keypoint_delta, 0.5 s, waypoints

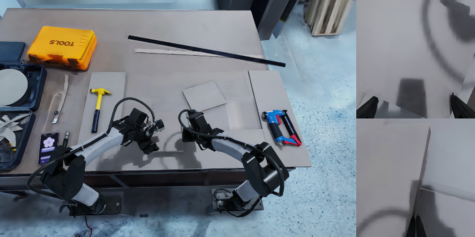R 43 920 399, -45 80 40, 89 39 23, 0. L -110 907 357, 45 88 14, 47 -10 -88, 92. Camera 985, 1 89 47, 100 -1 0

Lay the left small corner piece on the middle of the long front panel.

R533495466467485469462488476 L574498448520474485536497479
